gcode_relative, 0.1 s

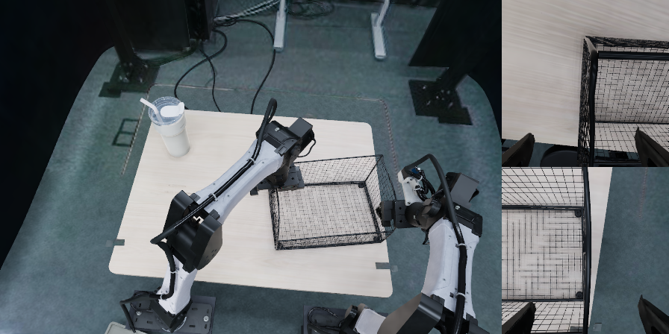R 294 -336 147, 47 6 -88, 15 -99 1, 92. L 320 -10 155, 3 -4 -100, 22 -97 4, 90. Camera -34 32 910, 48 3 -87, 8 -100 1

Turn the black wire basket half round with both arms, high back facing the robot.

T1 G91 G1 X0.2 Y0.1 Z-0.8
T2 G91 G1 X-0.3 Y-0.3 Z-2.4 A0.2 B0.4 C0.0 S91.8
